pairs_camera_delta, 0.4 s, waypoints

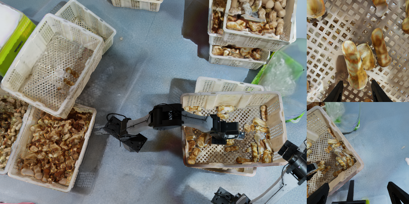R 575 206 1534, 27 -10 96, 81 56 -17, 94. L 335 174 1860, 31 31 90, -14 95 -28, 46. Camera 2209, 0 -29 -96

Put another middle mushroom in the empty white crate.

R: position x=+0 y=+0 z=+0 grip=+1 | L: position x=+1 y=+7 z=+21 rotation rx=+0.2 ry=-1.1 rz=+0.2 grip=+1
